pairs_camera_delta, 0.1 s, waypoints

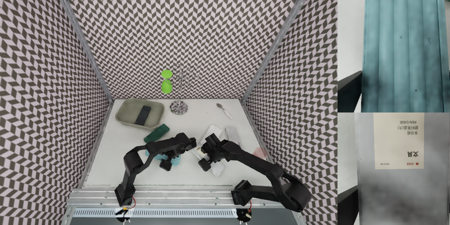R 241 285 841, -16 47 87, 78 -48 40, 73. L -21 265 842, -43 45 78, 34 -72 60, 76. Camera 877, -1 -64 -77

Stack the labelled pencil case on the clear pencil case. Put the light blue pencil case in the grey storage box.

R: position x=-1 y=-13 z=-15 rotation rx=+0.1 ry=+0.0 rz=+0.0 grip=-40 | L: position x=-1 y=-18 z=-22 rotation rx=-0.3 ry=-0.2 rz=+0.1 grip=-40
